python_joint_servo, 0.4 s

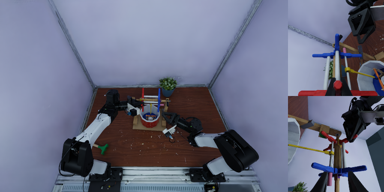R joints 26 89 23 77 -36 -101, 293 -53 228, 47 87 13, -34 4 94, 37. L joints -13 83 59 1 62 81, 332 80 289, 23 -96 -17, -51 3 -86, 10. Camera -104 50 895, 64 3 -77, 1 -100 -3
right.servo_j([0.446, 1.547, 0.393, 1.342, -0.625, -1.771])
right.gripper.move(0.037)
left.servo_j([-0.225, 1.453, 1.038, 0.012, 1.089, 1.418])
left.gripper.move(0.010)

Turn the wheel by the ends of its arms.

right.gripper.move(0.038)
left.servo_j([-0.198, 1.570, 1.329, -0.433, 1.150, 1.347])
left.gripper.move(0.000)
